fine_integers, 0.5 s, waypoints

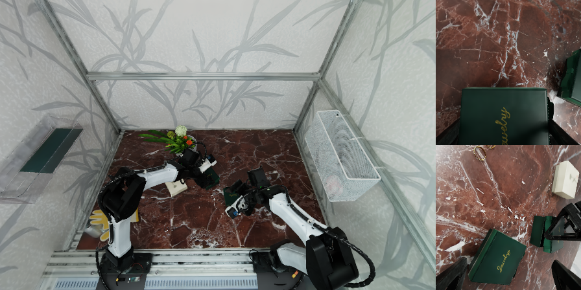R 231 -136 99, 23 58 -78, 62 53 58, 95. L 375 -18 51, 26 -59 -77, -84 -53 13, 85. Camera -115 -59 905, 63 -1 -77, -1 -100 0
23109,-13611,9872,-11003,-27438,-10419,9461,37452,-1750,5137,23132,-12031,7397,8494

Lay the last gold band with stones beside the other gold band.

23469,-13675,9956,-11081,-27395,-10264,9502,37254,-1549,3337,24561,-13167,7016,8208
